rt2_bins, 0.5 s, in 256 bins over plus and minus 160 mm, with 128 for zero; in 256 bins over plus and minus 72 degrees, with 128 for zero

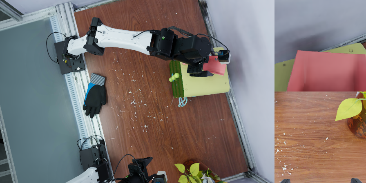R 254 -304 244, 70 1 -71, 0 -100 -1, 61. L 576 26 281, 78 -35 -52, -42 -91 -2, 67. Camera 269 -38 915, 1 6 -100, 97 -25 -1

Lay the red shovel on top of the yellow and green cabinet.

0 128 128 128 128 128 128 76 125 135 108 131 132 131 69
